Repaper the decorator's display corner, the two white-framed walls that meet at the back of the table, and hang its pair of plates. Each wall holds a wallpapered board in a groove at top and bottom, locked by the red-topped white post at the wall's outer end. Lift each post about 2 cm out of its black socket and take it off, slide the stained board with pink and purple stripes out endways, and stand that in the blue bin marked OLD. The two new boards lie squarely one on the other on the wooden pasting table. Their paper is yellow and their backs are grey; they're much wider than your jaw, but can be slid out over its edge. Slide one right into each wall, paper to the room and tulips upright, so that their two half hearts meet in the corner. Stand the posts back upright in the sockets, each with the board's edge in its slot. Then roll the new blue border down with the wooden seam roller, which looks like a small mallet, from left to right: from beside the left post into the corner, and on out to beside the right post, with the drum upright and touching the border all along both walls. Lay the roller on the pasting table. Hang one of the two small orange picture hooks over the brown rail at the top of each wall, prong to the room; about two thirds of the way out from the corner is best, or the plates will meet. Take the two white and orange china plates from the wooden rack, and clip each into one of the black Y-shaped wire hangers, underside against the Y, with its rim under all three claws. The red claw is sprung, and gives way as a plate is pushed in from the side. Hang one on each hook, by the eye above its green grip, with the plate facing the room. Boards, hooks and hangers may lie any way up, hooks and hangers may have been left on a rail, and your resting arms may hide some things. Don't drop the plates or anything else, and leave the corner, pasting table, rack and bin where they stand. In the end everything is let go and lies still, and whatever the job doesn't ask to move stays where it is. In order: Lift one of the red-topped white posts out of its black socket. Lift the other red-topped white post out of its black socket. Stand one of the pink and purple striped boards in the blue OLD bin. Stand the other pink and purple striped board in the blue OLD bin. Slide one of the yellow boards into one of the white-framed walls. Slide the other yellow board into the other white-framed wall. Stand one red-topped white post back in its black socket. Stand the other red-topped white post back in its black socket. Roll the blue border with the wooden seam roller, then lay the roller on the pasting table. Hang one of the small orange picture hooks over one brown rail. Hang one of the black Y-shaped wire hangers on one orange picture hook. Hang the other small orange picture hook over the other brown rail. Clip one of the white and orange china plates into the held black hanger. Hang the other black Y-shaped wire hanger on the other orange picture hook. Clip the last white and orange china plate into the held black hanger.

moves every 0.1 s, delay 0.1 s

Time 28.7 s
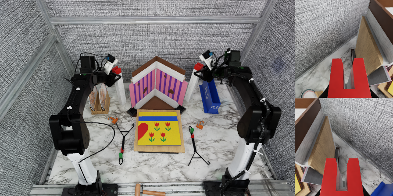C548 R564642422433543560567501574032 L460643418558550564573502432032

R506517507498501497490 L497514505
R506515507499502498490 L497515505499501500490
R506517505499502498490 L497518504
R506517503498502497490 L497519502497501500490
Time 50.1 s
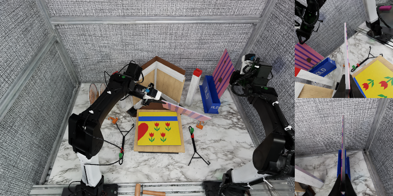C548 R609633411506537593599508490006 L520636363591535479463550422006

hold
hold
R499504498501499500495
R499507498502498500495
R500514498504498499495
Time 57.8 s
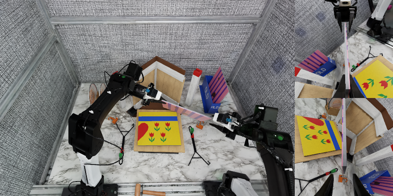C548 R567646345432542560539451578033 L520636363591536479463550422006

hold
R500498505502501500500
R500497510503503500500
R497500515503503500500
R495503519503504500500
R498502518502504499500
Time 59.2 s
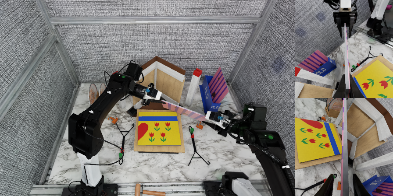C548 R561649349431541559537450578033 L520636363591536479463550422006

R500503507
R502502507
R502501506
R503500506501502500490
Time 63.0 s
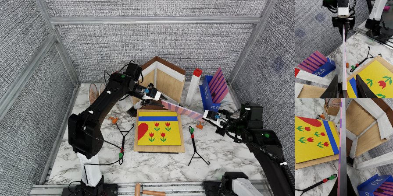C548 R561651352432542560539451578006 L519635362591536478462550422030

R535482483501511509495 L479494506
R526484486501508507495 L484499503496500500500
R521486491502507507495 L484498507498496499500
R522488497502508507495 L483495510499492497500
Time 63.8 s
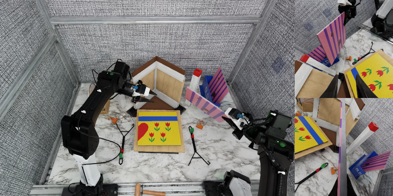C548 R582646351450534579566455561006 L508634367593534488472549418030

R529496516500516504495 L481495504496481498500
R534498520499520504495 L480498509495478498500
R536493529499525504495 L475505508492474498500
R535488536499528505495 L473502510493472497500
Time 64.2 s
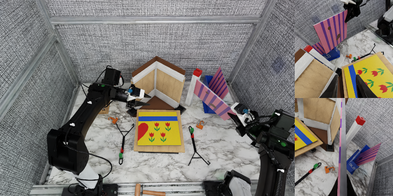C548 R589644355461533586576459550006 L502635364595532501487543411030

R525488529500522504495 L481497512497478497500
R520487533499522505495 L481498511495478498500
R519485539499524506495 L480502510493477498500
R515482534500520504495 L481505508493480499500
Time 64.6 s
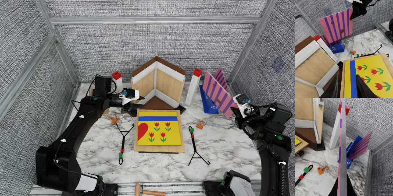C548 R595646365476537590587468537006 L495637364594530518506536407030

R516481537501521504495 L480504507494480499500
R516482540500523504495 L479503509494479499500
R511483541500521504495 L479507507494480499500
R510485544500521504495 L478506507494479499500
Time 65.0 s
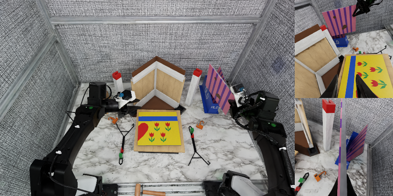C548 R595646376488543589594475525006 L490639364590531530522528406030

R513485544500522504495 L478505507494479499500
R512484546500521504495 L477506507494478499500
R511486547500521504495 L476507507494478499500
R509488547499520504495 L475507507494477499500
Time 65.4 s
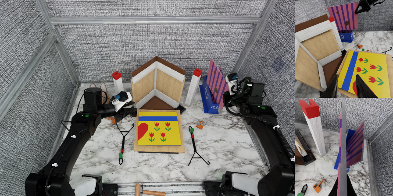C548 R595647390499550587598481512006 L485642363585533542537520409030

R508491544498519505495 L475507507495478499500
R507494543498517505495 L474509506493477499500
R507498541499515504495 L472511505492476500500
R506499534500513503495 L475511505492478500500
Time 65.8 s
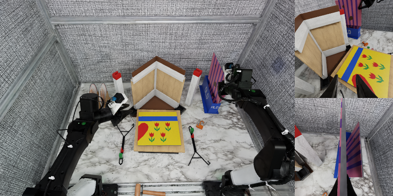C548 R596646405509554584599487498006 L479644363577536553552513416030

R503499521500507501495 L473509504492476500500
R500497510501503500495 L471508504492474499500
R500493505 L468507503492472499500
R500491505503501499495 L468506504493473499500
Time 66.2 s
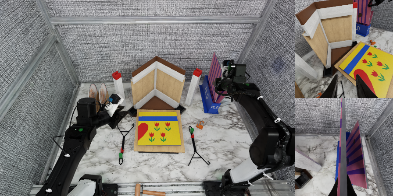C548 R596649410512557581599490493006 L473646362567539563567507426030

R500491505503501498495 L470507505494476499500
R500491505503501498495 L474509505494479499500
R500491505503501498495 L477510505495482500500
R500491505503501498495 L479508504496484500500
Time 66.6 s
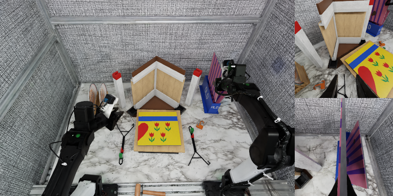C548 R596649410512557581599490493006 L468647361556542571578503437030

R500491505 L481507504497485500500
R501493504 L483506504498487500500
R502496503 L486502503500489501500
R501499503 L489498503502492501500
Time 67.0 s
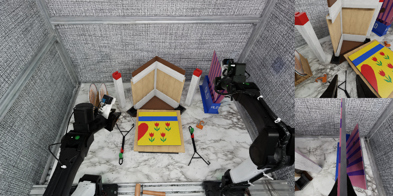C548 R596647411513556582599489492006 L464649361549545574584499445030

R501499502 L491498503503493501500
R500498502 L492498503503494501500
R500498501 L493499504502495501500
R500498501 L492499504502495500500
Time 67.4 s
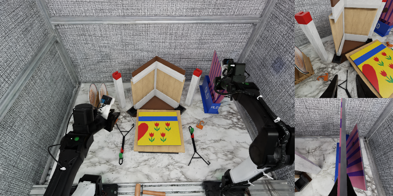C548 R596647412514555582599488491006 L463648361547545576585500447030

L493499504502495500500
L494499504502495500500
L494498504502496500500
L496497504502497500500
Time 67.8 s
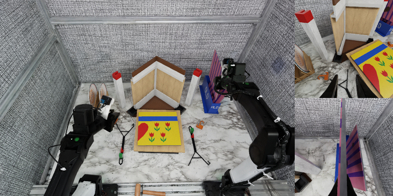C548 R596647412514555583599488491006 L462649361545546577586500449030

L497496503
L498497502
L499498501
hold
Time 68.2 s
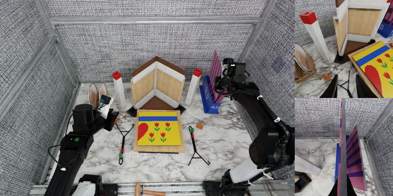C548 R596647412514555583599488491006 L461648362544544578587501451030

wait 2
R500505502501500500495
R500509504503500500495
R500521505503500500495
R500534504503500500495
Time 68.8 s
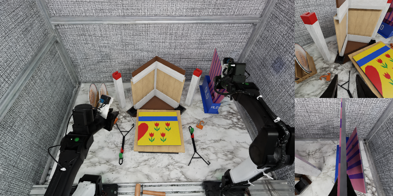C548 R596647413514552584599488491006 L461648362544544578587501451030

R500544502
R500545502
R500529502
R500526501
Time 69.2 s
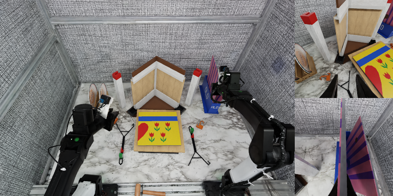C548 R596660413514553584599488491006 L461648362544544578587501451030

R500523500502500500495
R499527498
R499524497
R499521498
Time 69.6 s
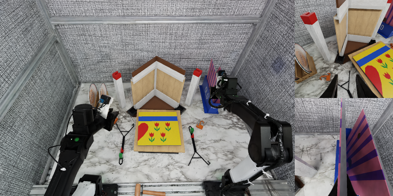C548 R596666414514551585599488491006 L461648362544544578587501451030

R499518500499500500495
R499515499
R499517496
R499518494496500500495
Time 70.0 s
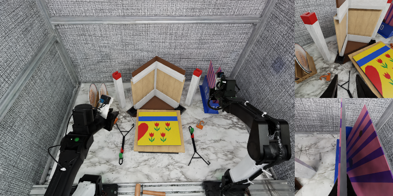C548 R596669414514551585599488491006 L461648362544544578587501451030

R499520493495500500495
R499520492495500500495
R499519492495500500495
R499520491495500500495
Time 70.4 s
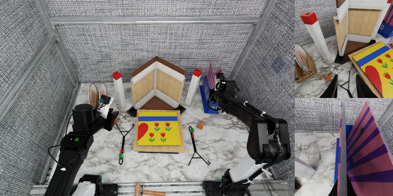C548 R596671414514552584599488491006 L461648362544544578587501451030

R499520492495500500495
R499519492495500500495
R499517492496500500495
R499515493496500500495
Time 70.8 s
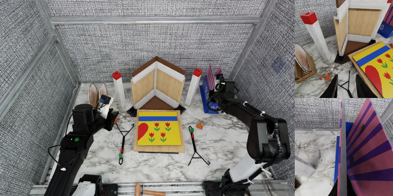C548 R596673414514553584599488491006 L461648362544544578587501451030

R499514493497500500495
R499513493497500500495
R499513493497500500495
R499510494497500500495
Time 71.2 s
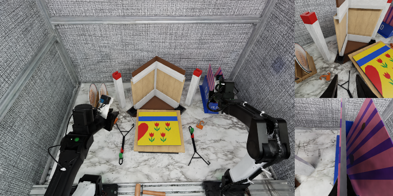C548 R596674413514554583599488491006 L461648362544545578587501451030

R499505497
R499502498
R499502499
R499502499
R499501499
R499501499
R499501499
R499501499
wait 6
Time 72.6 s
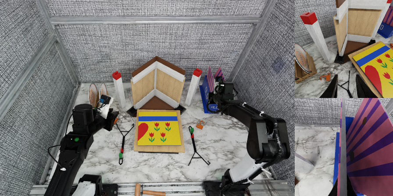C548 R596676412515555582599487491006 L461648362544544578587501451030

hold
hold
hold
R500500500500500500521 L503502499499504504540
R500500500500500500521 L506503498499508507540
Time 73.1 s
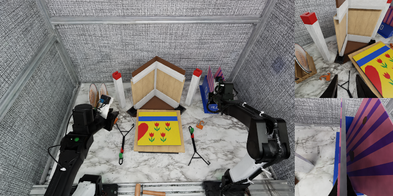C548 R596676412515555582599487491008 L461648362544544578587501451040

R500500500500500500516 L509509497496512512535
R502500500 L510519496493515515515
R503500500 L510527496490515518508
R503500500 L509529495489516520500
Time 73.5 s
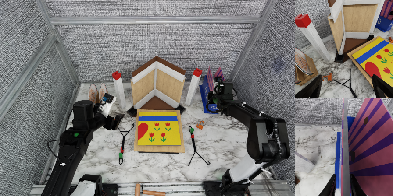C548 R596676412514555582599487491025 L463649362546551573582508443084

R502502489496500500500 L509528495489516520500
R501504479493501501500 L507527496490516521500
R498498469493500502500 L506526495490516521500
R495489464494500502500 L505527495490516521500
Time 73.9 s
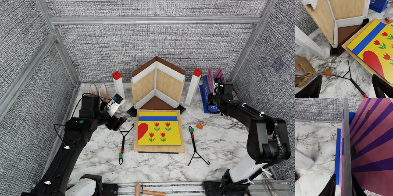C548 R596678410514558580599487492025 L466655363547565560571513431084

R490484465495497507500 L504528495489515521500
R485487466494495511500 L504528494489515521500
R480493471493492517511 L504528494489515522500
R479496474491491521511 L503527493489516522500
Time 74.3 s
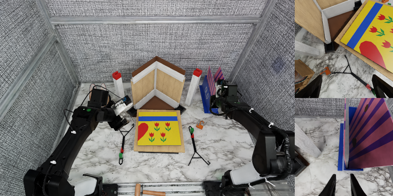C548 R593673399508563577600493495027 L470662364542579544555517418084

R478500476490490523506 L502527493489516522500
R479500476489490524500 L501527493488516522500
R478497478490490524500 L501528492488516522500
R478494480491490524500 L500528491487516522500
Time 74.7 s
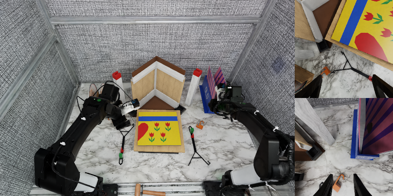C548 R587676391488572569599514502035 L473668364533589530537517409084

R478495480491489524500 L500527490487516522500
R477496480490489525500 L499526490487516522500
R477497480490489524500 L499526490488516522500
R477498480490488524500 L499526490487516522500
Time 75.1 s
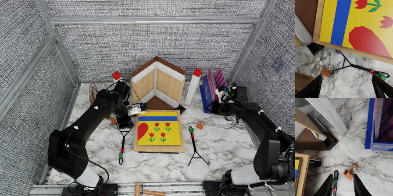C548 R583677385467573559593536507035 L477675365521596517519513403084

R478499479490488524500 L500525491488515521500
R479498479490488524500 L501524493489514520500
R479497479491488525500 L501522496493511515500
R479496479491488525500 L501519498496508511500
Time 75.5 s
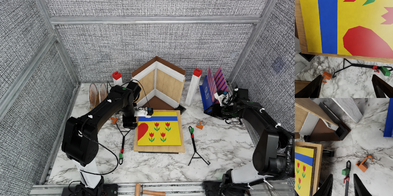C548 R578678379447570547582557508035 L481681366508599508504508400084

R480496479491488525500 L496521493496505508500
R480495478491488525500 L494524489495502507500
R480494478491489525500 L495523486494501507500
R480494477491490526500 L497523483493500507500
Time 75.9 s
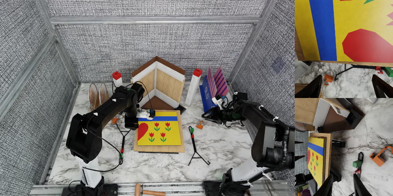C548 R574680374431563535569572507035 L482684367504600507499507400084

R481493477491490526500 L500518485494499506500
R482493477491491527500 L501516485494499506500
R483492478491492527500 L500515486494499506500
R483491479491493527500 L499514487494499507500
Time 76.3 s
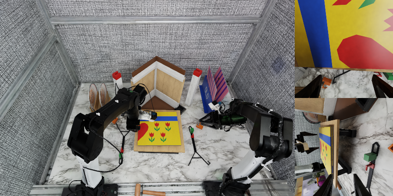C548 R568682366414548520549587503035 L484686365503600506498506400084

R483492483492494524500 L497513489494499506500
R484492487494495522500 L495511490495499506500
R488490491496497516500 L493509491495499506500
R490491495497499512500 L493508491496499505500
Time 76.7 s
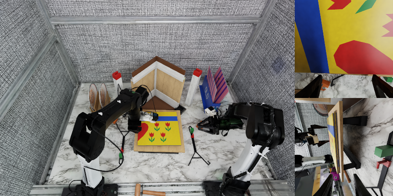C548 R565685361406532509532595497035 L485688364503600504498504400084

R490492496498499508500 L493508491496499505500
R490495497497499507500 L493508491496499505500
R491499497495500506500 L494508491496500505500
R492499497495500506500 L495507492496500504500
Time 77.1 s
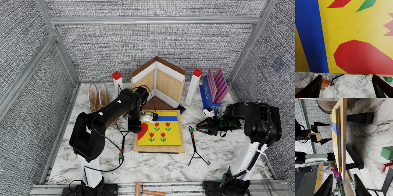C548 R563685360404527507527596499035 L485688364501600504499504400084

R492499499498500504500 L496506493497500503500
R492500501500500502500 L496504495498500502500
R493499502 L498502497
R495497501
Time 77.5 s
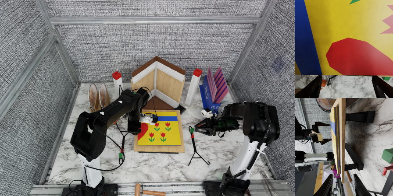C548 R561686360404527506527596500035 L483690362498600501499501400084

R497495500499502503500
R498494499498502504500
R497493499498501504500
R498491499498501504500
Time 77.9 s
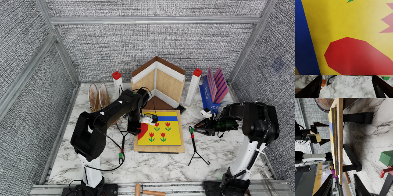C548 R561687361404527506527596500035 L483690362498600501499501400084

R498492499498501503500
R498494499
R499496500
R499497499
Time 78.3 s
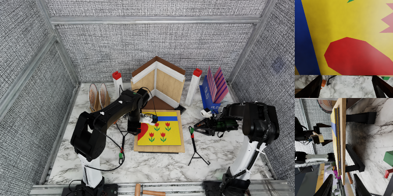C548 R560686361403525507525597498035 L483690362498600501499501400084

hold
hold
hold
hold
